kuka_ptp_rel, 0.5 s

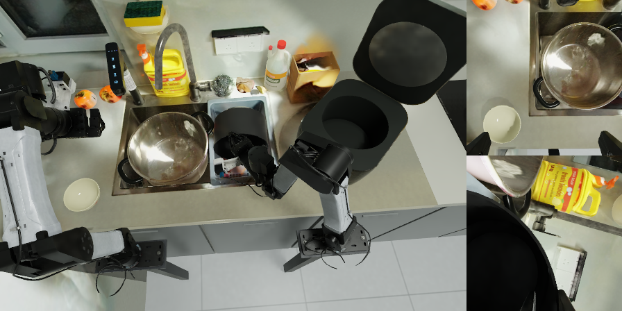R joints 46 115 31 74 19 -101, 353 -25 101, 88 45 -15, 2 28 96, 20. L joints 13 77 98 -84 6 11, 274 354 325, 48 0 -88, 0 -100 0, 95. Camera -133 -12 893, 46 -1 -89, -7 -100 -2

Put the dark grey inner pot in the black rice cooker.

R: PTP_REL {A1 -0.91, A2 1.05, A3 1.38, A4 -0.08, A5 -1.27, A6 -0.24}
R: GRIP(21.2)
